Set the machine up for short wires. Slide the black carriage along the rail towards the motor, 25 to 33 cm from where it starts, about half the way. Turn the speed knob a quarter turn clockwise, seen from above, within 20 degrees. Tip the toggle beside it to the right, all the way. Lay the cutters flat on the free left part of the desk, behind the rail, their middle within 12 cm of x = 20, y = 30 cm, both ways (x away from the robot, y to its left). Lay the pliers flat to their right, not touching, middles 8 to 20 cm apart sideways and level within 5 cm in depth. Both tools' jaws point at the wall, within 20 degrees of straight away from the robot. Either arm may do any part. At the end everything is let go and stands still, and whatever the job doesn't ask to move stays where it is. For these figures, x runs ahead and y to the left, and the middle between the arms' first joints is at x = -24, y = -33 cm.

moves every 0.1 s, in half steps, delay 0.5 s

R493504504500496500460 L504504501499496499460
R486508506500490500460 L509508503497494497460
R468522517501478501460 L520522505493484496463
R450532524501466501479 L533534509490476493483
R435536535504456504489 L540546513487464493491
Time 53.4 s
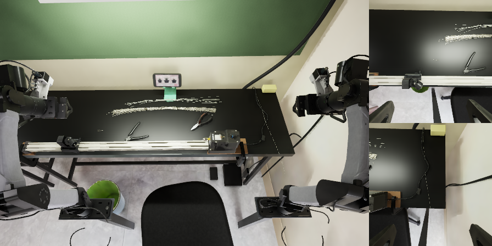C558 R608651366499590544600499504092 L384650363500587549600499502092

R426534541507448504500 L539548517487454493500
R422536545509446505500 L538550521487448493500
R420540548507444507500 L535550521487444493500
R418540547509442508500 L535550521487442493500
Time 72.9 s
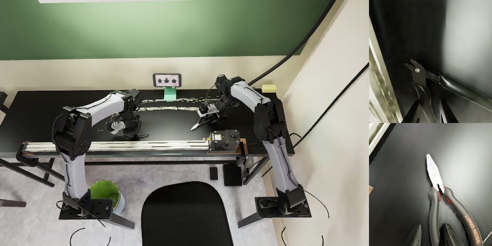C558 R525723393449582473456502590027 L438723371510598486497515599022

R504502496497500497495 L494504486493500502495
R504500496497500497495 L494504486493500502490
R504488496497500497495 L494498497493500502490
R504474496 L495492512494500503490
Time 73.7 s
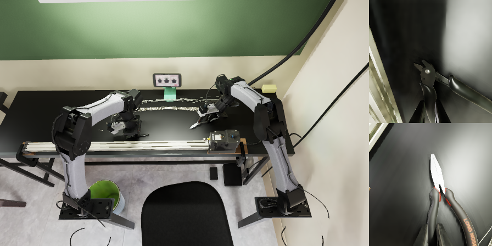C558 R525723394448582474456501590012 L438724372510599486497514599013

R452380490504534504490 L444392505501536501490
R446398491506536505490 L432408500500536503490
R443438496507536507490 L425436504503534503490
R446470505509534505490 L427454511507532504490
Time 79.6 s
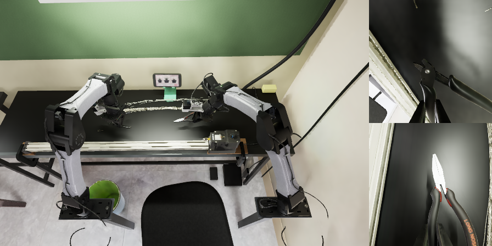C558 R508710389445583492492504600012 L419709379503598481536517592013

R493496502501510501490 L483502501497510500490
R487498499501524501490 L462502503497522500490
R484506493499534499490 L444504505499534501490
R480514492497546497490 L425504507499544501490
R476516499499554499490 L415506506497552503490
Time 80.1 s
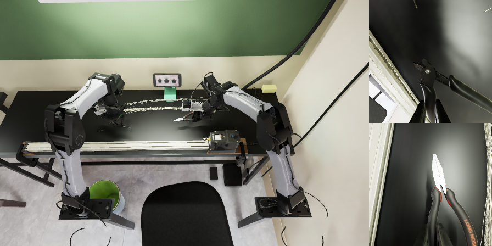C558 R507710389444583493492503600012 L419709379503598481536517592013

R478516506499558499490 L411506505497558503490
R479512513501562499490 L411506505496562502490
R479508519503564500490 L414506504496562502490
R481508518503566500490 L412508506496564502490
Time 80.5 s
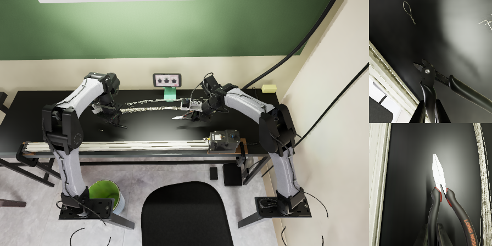C558 R505708388443582499501502600012 L413709380503598481544516588013

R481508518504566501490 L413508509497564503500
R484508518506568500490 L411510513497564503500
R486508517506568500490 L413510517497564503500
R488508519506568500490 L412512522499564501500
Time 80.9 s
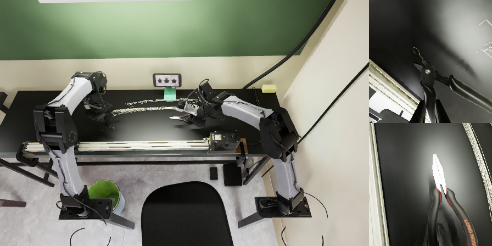C558 R501709386446583511525504597012 L399709382499598482564515576007

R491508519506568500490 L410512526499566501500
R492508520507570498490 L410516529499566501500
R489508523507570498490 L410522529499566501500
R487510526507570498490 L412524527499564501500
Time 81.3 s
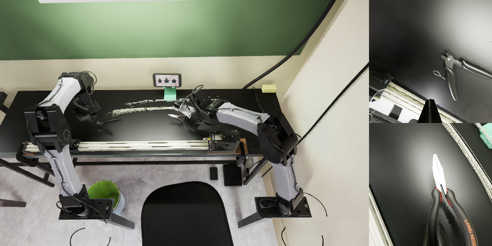C558 R496710385452584526553504585012 L384709383493598482584515553000

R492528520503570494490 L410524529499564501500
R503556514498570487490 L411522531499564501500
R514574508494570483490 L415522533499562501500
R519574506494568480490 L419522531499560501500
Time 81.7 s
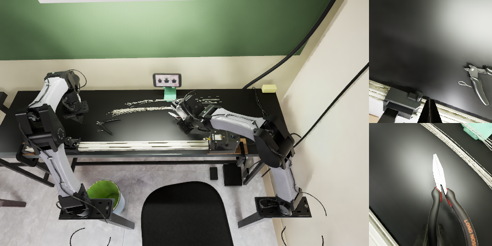C558 R493708383459583537571504570012 L372708385490598485594514531000

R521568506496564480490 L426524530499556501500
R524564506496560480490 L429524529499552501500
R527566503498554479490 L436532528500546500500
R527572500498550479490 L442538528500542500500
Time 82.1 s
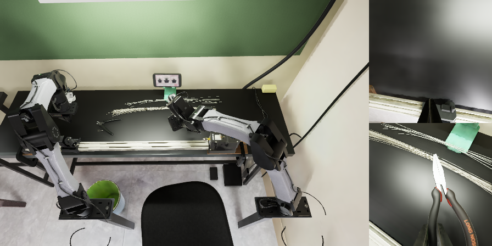C558 R486702385466580550588507548012 L358708387487598489599514504000

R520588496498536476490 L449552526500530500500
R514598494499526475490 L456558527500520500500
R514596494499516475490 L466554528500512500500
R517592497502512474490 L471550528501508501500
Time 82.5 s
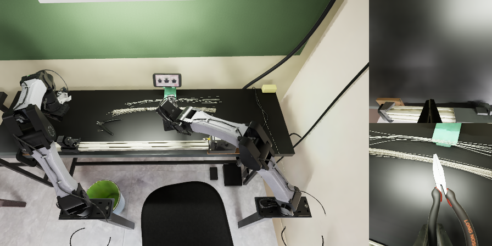C558 R483704385479581555597509524012 L347709388484598492597514480000

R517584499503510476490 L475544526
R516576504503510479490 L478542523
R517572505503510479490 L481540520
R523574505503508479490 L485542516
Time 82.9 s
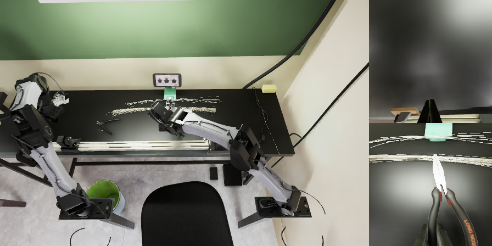C558 R480708384486582555599510510012 L340713389484598493594513468000

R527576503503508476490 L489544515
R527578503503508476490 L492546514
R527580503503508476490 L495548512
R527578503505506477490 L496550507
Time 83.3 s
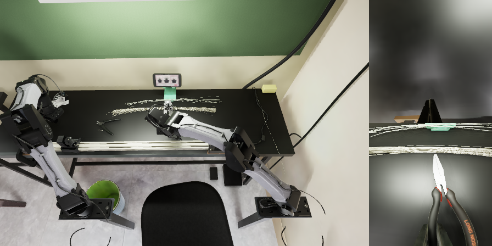C558 R478712383487583555599509509012 L338717390483598494593514466000

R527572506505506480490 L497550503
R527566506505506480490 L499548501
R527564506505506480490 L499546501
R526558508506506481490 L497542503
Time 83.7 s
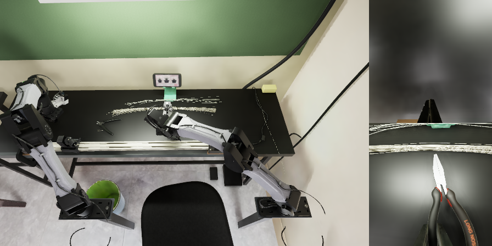C558 R478714383488583555599509508012 L336718392482598496593515465000

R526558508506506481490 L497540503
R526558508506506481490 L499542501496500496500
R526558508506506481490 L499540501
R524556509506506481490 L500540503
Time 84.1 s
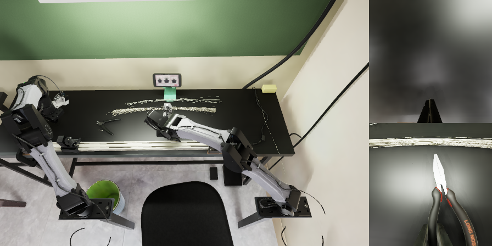C558 R478716382489583554599508508012 L336719392482598496593515465000

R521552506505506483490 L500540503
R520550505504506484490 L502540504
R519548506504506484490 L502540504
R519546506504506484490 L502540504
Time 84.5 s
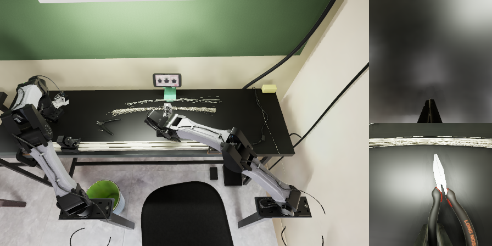C558 R478717382490583554599507508012 L336719392482598496593515465000

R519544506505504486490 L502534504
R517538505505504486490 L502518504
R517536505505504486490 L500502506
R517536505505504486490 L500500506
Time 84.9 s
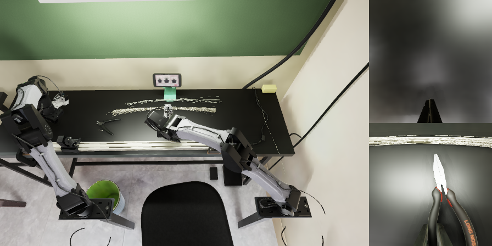C558 R479718382491583555600506507012 L336720392482598496593515465000

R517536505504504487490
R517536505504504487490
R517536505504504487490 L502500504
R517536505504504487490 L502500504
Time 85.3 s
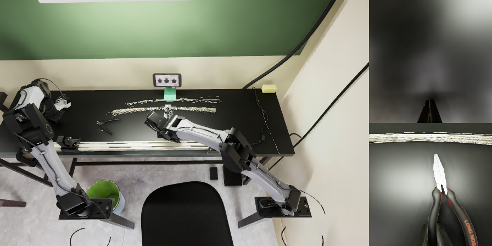C558 R479719382492583555600505507012 L336724392484598494593513465000

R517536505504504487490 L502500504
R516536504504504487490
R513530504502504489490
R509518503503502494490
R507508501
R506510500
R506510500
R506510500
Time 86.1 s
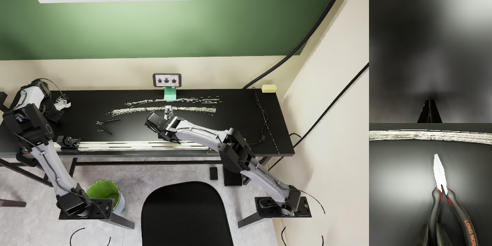C558 R480722383496582556600501506012 L336724392484598494593513465000

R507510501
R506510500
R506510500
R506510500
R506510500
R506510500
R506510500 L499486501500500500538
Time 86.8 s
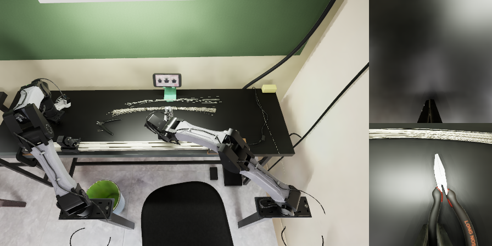C558 R480722383496582557600500506012 L336724392484598494593513465000

R506510500 L499472501500500500538
R504510498 L508434500500500500523
R503510497 L518402492
R501510496 L532408486496484496500
R503510494 L545424479494468495500
R501510496 L563454474494454492500
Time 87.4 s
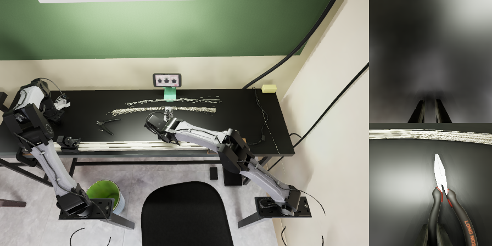C558 R480722383497581558600500506012 L335723393482598496593515465037

R501510496 L576468475496446493500
R501510496 L579472480498442493500
R503510494 L577472482500438494500
R501510496 L577472479501436493500
